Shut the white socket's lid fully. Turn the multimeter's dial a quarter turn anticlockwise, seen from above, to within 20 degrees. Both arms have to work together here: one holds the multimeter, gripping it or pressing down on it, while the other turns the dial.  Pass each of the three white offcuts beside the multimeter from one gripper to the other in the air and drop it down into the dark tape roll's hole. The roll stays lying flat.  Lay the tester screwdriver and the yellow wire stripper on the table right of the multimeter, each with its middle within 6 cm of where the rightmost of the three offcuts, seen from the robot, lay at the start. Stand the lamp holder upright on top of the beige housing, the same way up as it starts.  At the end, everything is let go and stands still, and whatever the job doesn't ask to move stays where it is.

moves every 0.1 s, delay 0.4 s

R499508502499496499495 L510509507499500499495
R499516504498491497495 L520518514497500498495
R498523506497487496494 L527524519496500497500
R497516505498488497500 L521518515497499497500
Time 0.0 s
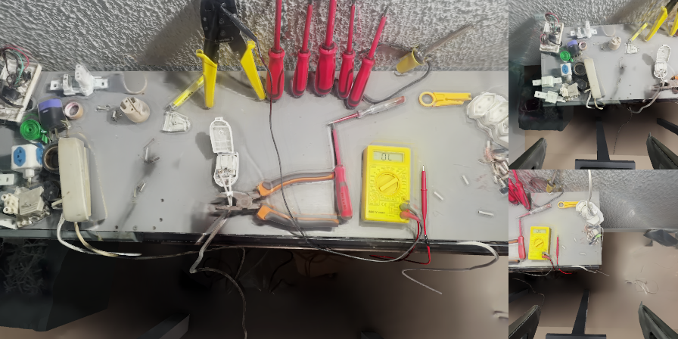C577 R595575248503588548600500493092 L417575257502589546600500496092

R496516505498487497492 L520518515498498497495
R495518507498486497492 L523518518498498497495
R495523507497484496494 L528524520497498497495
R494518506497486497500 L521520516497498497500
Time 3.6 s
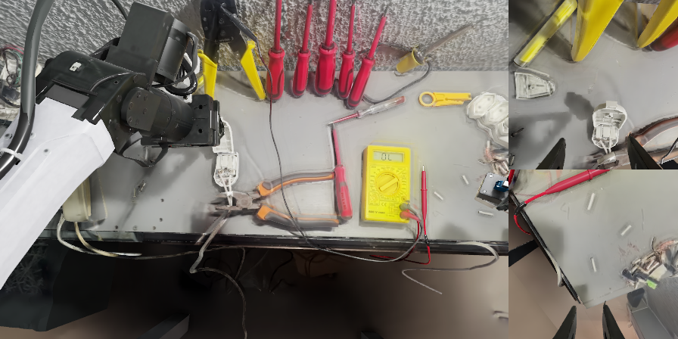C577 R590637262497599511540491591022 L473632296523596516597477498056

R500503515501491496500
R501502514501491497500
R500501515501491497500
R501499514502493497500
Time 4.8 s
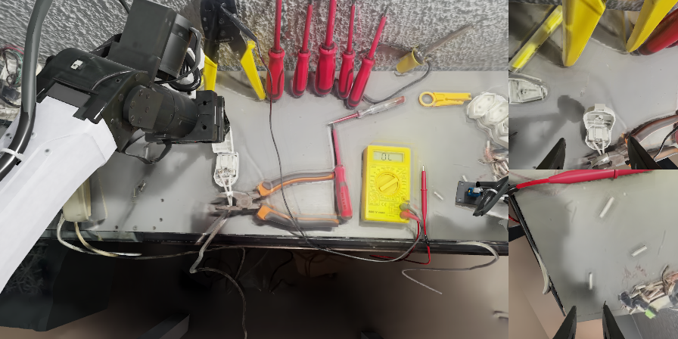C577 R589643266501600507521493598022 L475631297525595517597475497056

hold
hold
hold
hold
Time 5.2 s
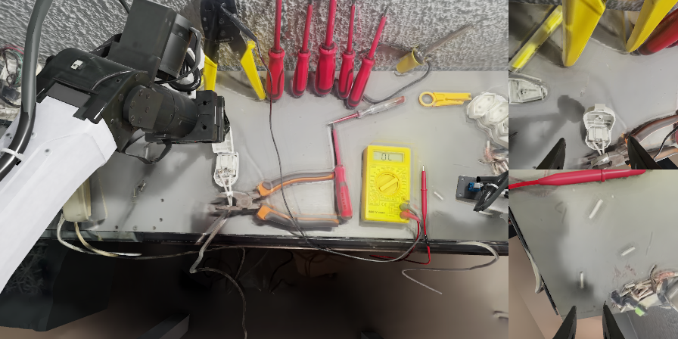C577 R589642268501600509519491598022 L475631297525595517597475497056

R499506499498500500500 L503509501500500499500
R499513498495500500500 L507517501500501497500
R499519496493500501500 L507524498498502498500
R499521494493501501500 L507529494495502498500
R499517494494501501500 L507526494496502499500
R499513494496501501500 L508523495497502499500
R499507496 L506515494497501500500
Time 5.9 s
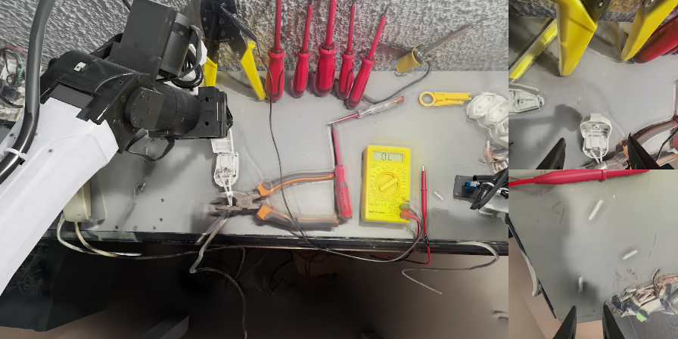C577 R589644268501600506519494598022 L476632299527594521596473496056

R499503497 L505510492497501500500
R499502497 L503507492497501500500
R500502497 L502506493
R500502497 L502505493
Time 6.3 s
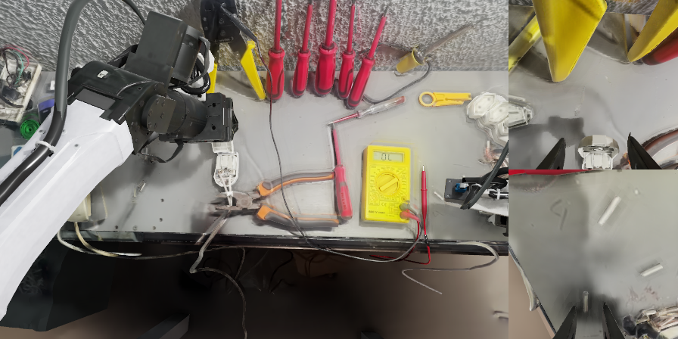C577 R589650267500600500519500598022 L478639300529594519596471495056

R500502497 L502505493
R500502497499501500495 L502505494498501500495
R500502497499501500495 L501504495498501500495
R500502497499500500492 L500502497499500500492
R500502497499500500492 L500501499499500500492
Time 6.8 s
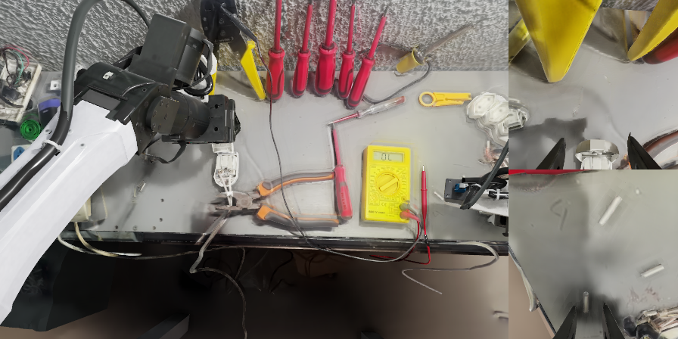C577 R589650267500600500519500598022 L478640300529594518596471495056

R500502497499500500493 L500501499500500500492
R500502497499500500495 L500500500500500500492
R500502497499500500495 L500499500500500500492
R500502498499500500495 L500499501500500500492
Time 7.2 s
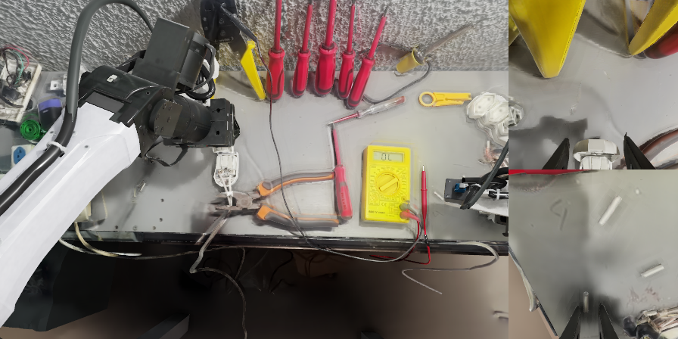C577 R589650267500600500519500598013 L479641298529594516596471495047

R500502498 L500499501500500500492
R500502498 L500499501500500500495
R500502498 L500499501500500500506
R500502498499500500506
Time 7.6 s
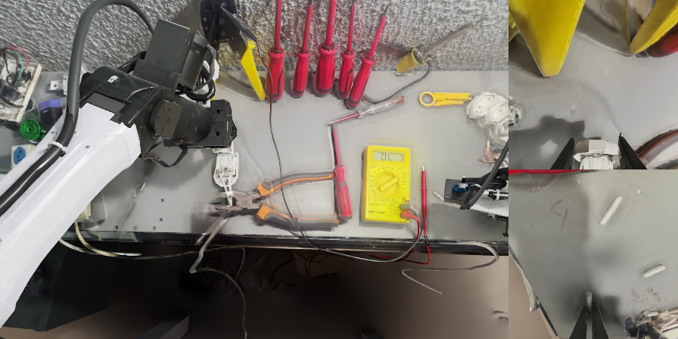C577 R589650267500600500519500598003 L479641298529594516596471495038

R500502498
R500502498 L500498501
R500501499 L500498502
R500496500501500500500 L500496501508498499500
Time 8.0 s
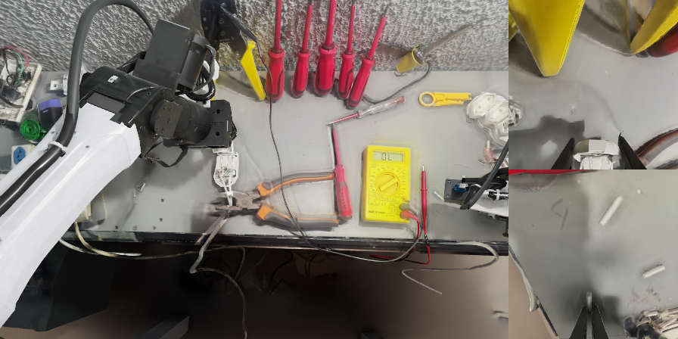C577 R589650267500600500519500598003 L478641298529594516596471495038

R500491502503500500500 L499494500515495499500
R500477506507500499500 L496492494519493499500
R501463509512500499500 L495490490519492501500
R501461511513500498500 L494492491513493502500
R493451512512499504500 L492493492512493502500
R485448509508497509500 L492492494514493501500
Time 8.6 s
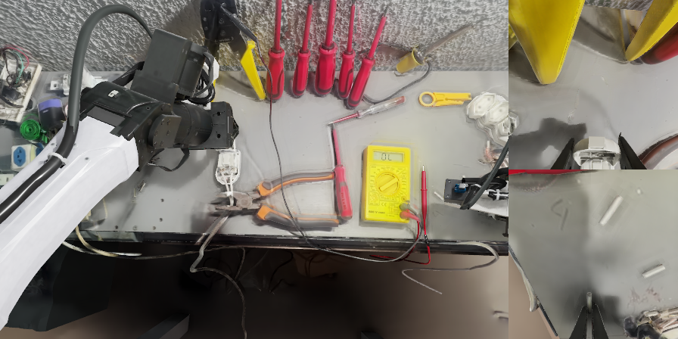C577 R589650266500600500519500598003 L479642299532591526595469494038

R480447511507496512500 L491492494514493501500
R471444522511495515500 L491492493514493501500
R463445523512494517500 L491492493515492501500
R458447521511494517500 L491492492515492501500
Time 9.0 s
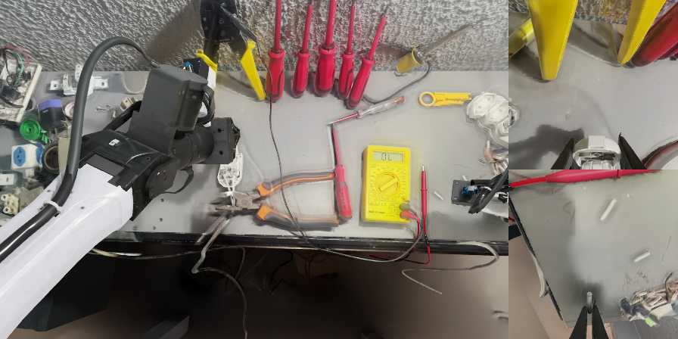C577 R588644265500600502519498598003 L480640298532585542595468493038

R454453519511494518500 L490493492515492502500
R451457518510494519500 L490493492515492501500
R450461516509494519500 L490494492514492501500
R448465516508495519500 L490494491514492501500
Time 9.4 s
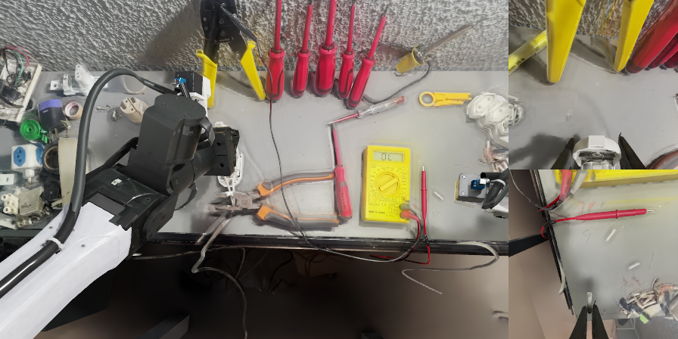C577 R581635266488599500516502599003 L480639297530576557594468493038

R447470514506496519500 L490494491514492501500
R447474513505496520500 L490495491514492501500
R447477512504496520500 L490495491514492501500
R446478513504496520500 L490496491514492501500
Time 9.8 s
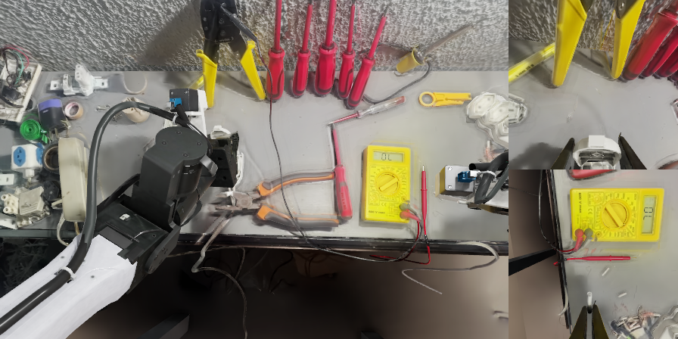C577 R568628268473596501510502600003 L480638296528565570595468492038

R446477514504496520500 L489497492514491501500
R445476514504496521500 L488501493514491502500
R445475513504496521500 L488502493514491502500
R445475513504496521500 L488502493513491503500
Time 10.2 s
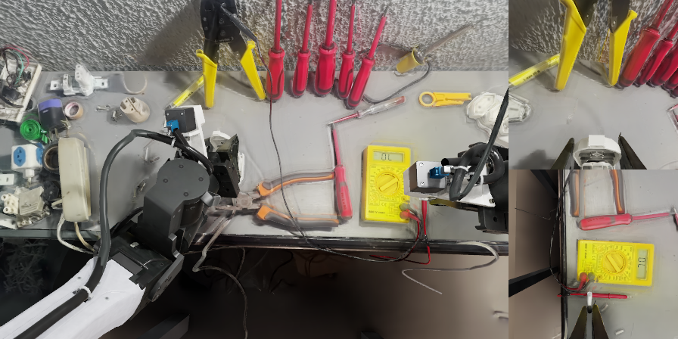C577 R554626268459591499504504600003 L480637294525552581594468492038

R445474512503496522500 L487502493513490503500
R447474511503496521500 L487502493513491504500
R452474510502497520500 L487503493512491504500
R462474508502497517500 L487503494509492505500
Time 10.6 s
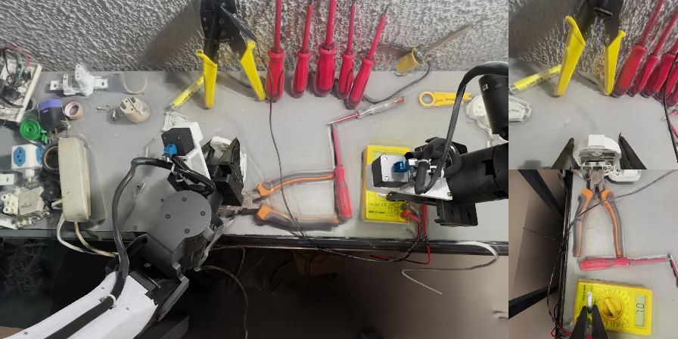C577 R539626270445584496499505600003 L480636293522537590594466491038

R467474507503498516500 L487503495504494505500
R471475508504498515500 L488501495502495505500
R473477506503498513500 L489500496501496504500
R477480502501497512500 L490501496501496504500
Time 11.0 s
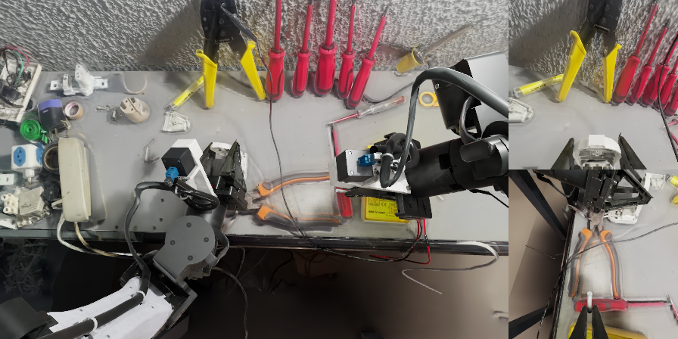C577 R525625271434575492495505600003 L480636292517523596594466491038

R480481503501497511500 L490501496501497503500
R482481504502498510500 L492500497500498503500
R482480505503498510500 L495501498
R482479504503498510500 L497499499
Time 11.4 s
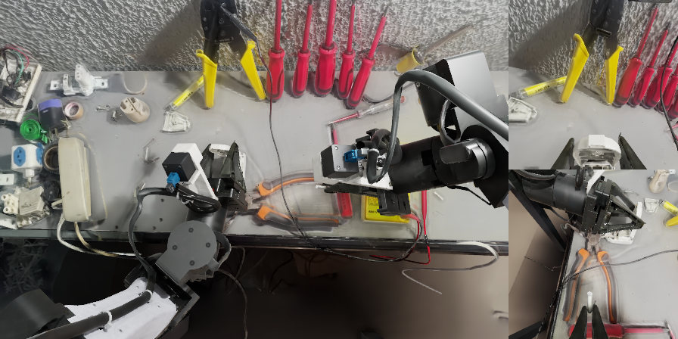C577 R518624272427568492493504600003 L479636292515521597594467493038

R482481503502497509500 L498499499
R486482503502498508500 L499498500
R489482504503498507500 L499498500
R491480505504499507500 L500498500
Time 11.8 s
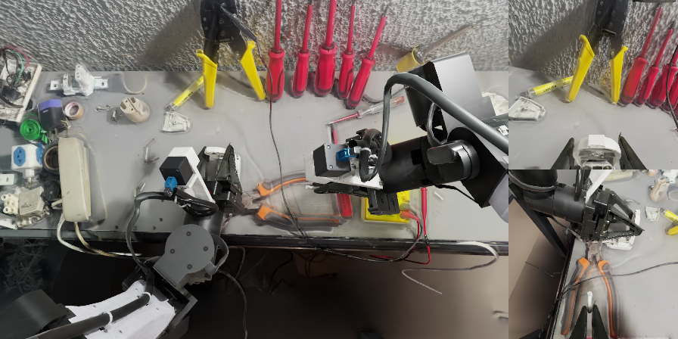C577 R515624272424565491492504600003 L477637291512520597595470494038

R492480504503499506500 L500498500
R492481503503499506500 L500498500
R493481503503499506500 L500498501
R494482503503499505500 L500498501
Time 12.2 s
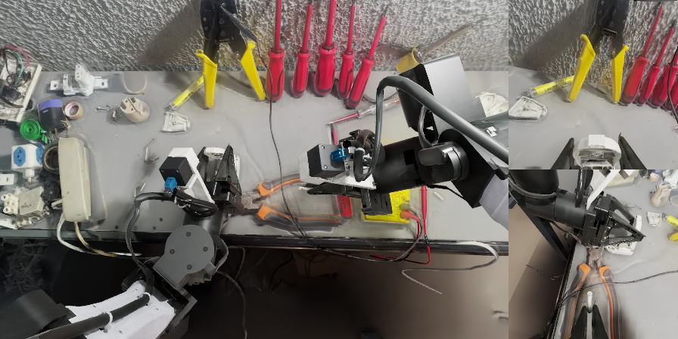C577 R513624272423563490491505599003 L477637291512521597595470495038

R495484504503499504500 L500498501
R496487503503499502500 L500498501
R498492502
R500496500 L501498500
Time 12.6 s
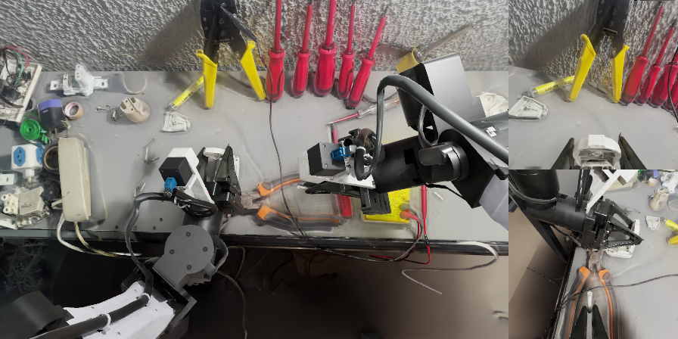C577 R512623272421561489490505599003 L477637291512521597595471495038

R501498500 L501498500
R501498500
R501498500
hold
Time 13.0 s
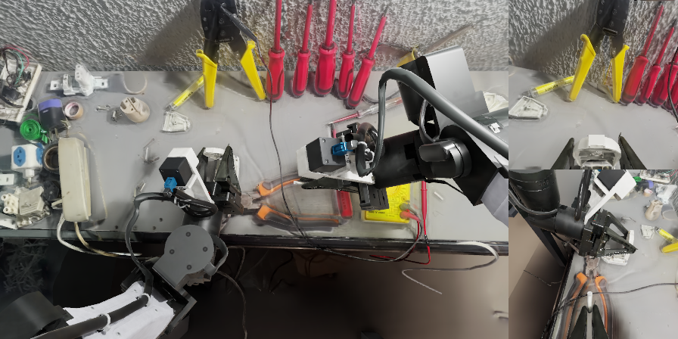C577 R510620273419558490489502599003 L477637291512521597595471495038

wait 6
L501500500501500499514
L501499500
L500500501500500499496
L500501501500500500492
hold
hold
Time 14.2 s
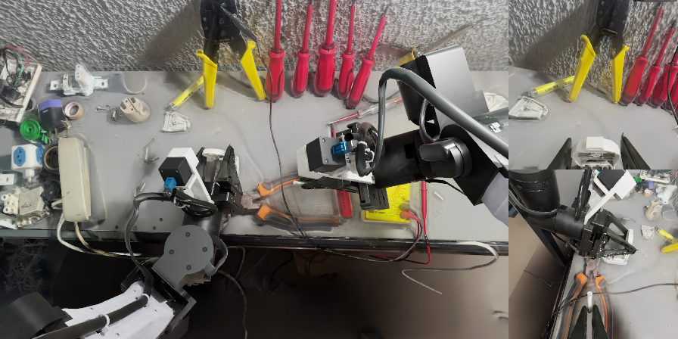C577 R510620273420558490489502599003 L477636291512521597595471495047

hold
hold
hold
hold
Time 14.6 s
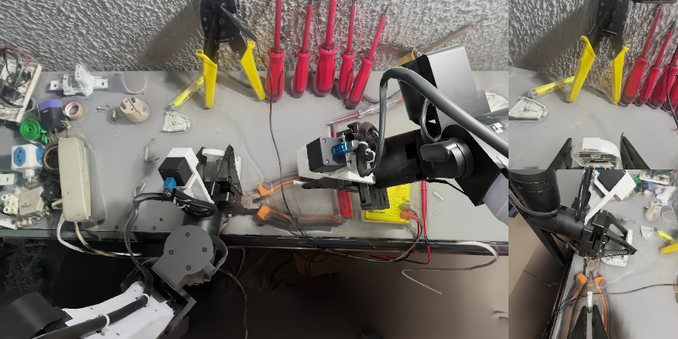C577 R510619273419558490489502599003 L477636291512521597595470495042

hold
L498495499499500500510
L495489498498500500510
L491479496495502499500
L487468495493503497500
L484463494489504494495
L485464493486506492495
L490468496484508490492
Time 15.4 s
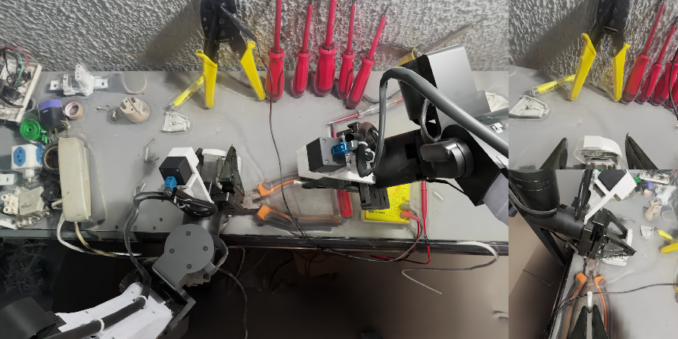C577 R510619273420559490489502599003 L476636290512524596596472495052

L495469502483509489492
L503472512483510489492
L507475518483511490492
L510481521483512492492
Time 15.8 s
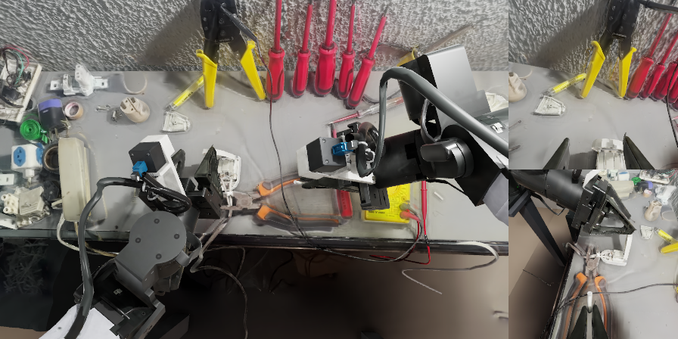C577 R510619273420559490489502599003 L470628287514541590596472498046

L511487522482513493492
L513500521481513495492
L514509519480514497492
L517514517480514498492
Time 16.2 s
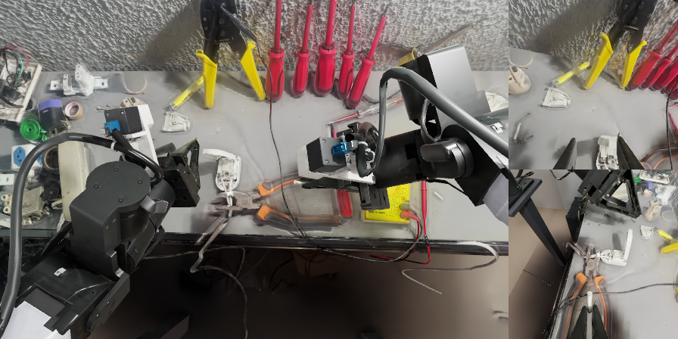C577 R510619273420559490489502599003 L467624290522560577594466500034

L518515517480514498492
L517517510487511498492
L516518503493508498492
L512516491496505499494
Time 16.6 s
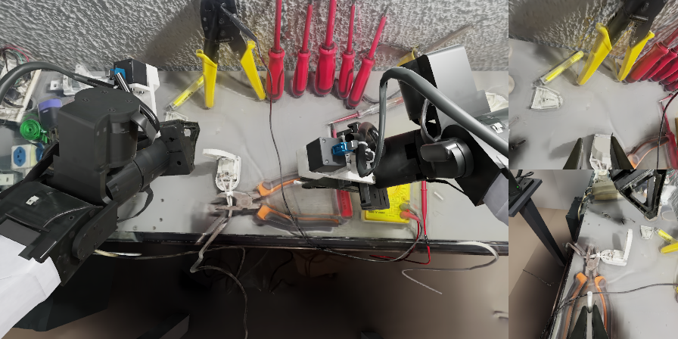C577 R510619273420559490489502599003 L469625295531576557593463500022

L509514486498504499500
L506512478498503500500
L505511467497503500500
L506503468500502500500
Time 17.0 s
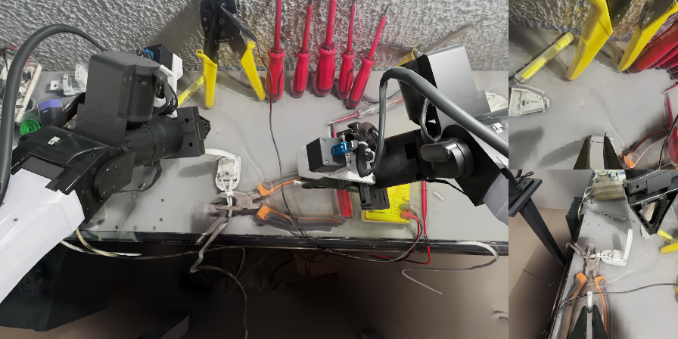C577 R510619273420559490489502599003 L473631298536584541592462498010

L507497471
L508501476503499501500
L507507480503498502500
L504506486502498503500
